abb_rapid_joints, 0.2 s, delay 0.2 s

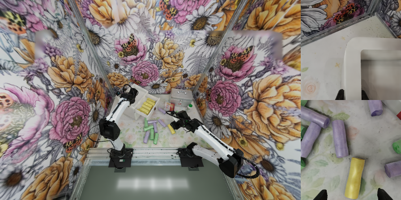R joints 31 57 48 -49 -2 0, 218 -169 162, 43 29 -85, 53 -85 -2, 62. L joints -17 98 97 -69 -44 -71, 388 309 263, 44 59 -68, 86 -50 12, 17. Camera -128 55 901, 65 -1 -76, -1 -100 1
T_ROB_R: MoveAbsJ [30.6,57.3,47.7,-48.8,-1.9,-0.4], vmax, fine, tool0;
T_ROB_R: g_MoveTo 62.2;
T_ROB_L: MoveAbsJ [-17.0,97.7,96.7,-69.0,-44.4,-70.9], vmax, fine, tool0;
T_ROB_L: g_MoveTo 17.3;

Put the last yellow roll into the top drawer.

T_ROB_R: MoveAbsJ [38.7,49.8,26.2,-34.0,9.7,15.5], vmax, fine, tool0;
T_ROB_R: g_MoveTo 63.0;
T_ROB_L: g_MoveTo 3.1;
